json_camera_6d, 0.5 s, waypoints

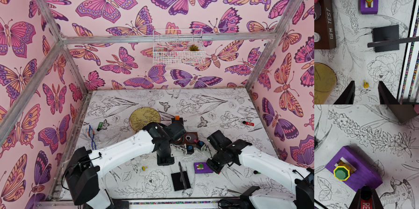R 261 291 830, -14 52 85, 68 -57 46, 15. L 48 239 751, 21 58 79, 4 80 -60, 36. Camera 887, -2 -64 -77
{"right": {"position": [0.261, 0.291, 0.830], "rotation": [-0.720, -0.638, 0.272, 0.680, -0.572, 0.459], "gripper": 0.015}, "left": {"position": [0.048, 0.239, 0.751], "rotation": [0.977, -0.156, -0.148, 0.038, 0.802, -0.596], "gripper": 0.036}}

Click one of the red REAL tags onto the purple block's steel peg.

{"right": {"position": [0.261, 0.303, 0.843], "rotation": [-0.718, -0.639, 0.277, 0.683, -0.567, 0.461], "gripper": 0.009}, "left": {"position": [0.048, 0.239, 0.752], "rotation": [0.977, -0.156, -0.149, 0.037, 0.803, -0.595], "gripper": 0.037}}
